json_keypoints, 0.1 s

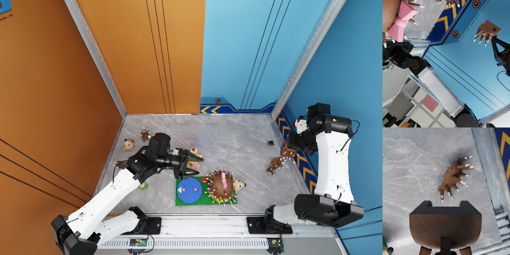R 256 -390 298, 29 -13 -95, -30 -95 4, 7. L 162 30 305, 3 -93 -38, 56 -30 78, 56. Camera -124 56 884, 65 0 -76, 0 -100 -1
{"right": {"points": [220.6, -374.8, 411.6, 259.5, -377.7, 297.4, 251.5, -403.2, 298.4]}, "left": {"points": [158.3, 140.9, 350.5, 183.6, 18.6, 334.6, 141.3, 41.1, 275.7]}}

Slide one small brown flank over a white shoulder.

{"right": {"points": [249.0, -361.4, 414.8, 286.3, -356.1, 300.4, 285.2, -376.0, 300.9]}, "left": {"points": [158.5, 140.9, 350.4, 183.4, 18.8, 334.2, 141.6, 41.0, 276.0]}}
